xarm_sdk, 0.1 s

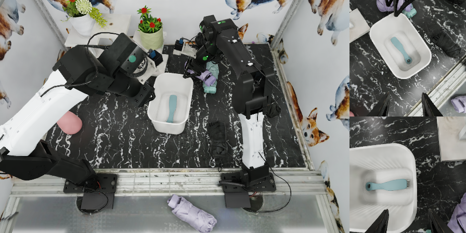R 419 -74 170, -4 60 -80, 97 -17 -18, 54. L 209 57 319, 37 -35 -86, -70 -71 -1, 42. Camera -151 -31 835, 47 1 -88, -1 -100 -1
right.set_servo_cartesian([419.5, -74.2, 170.4, -167.7, -34.9, 72.7])
right.set_gripper_position(500)
left.set_servo_cartesian([209.2, 57.1, 319.4, -179.5, -30.6, -45.0])
left.set_gripper_position(388)

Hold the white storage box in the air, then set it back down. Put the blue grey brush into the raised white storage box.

right.set_servo_cartesian([416.1, -71.8, 187.8, -169.5, -36.4, 74.3])
right.set_gripper_position(504)
left.set_gripper_position(395)
